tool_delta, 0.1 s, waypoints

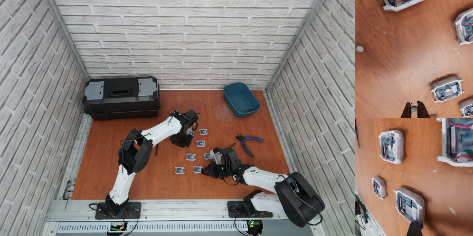R 146 965 324, -72 67 17, 68 73 -2, 0. L 42 930 449, 9 100 -1, 91 -9 -41, 6. Camera 987, 1 83 56, 100 -1 0

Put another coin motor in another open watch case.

R494510502496498503501 L465566496484506474496
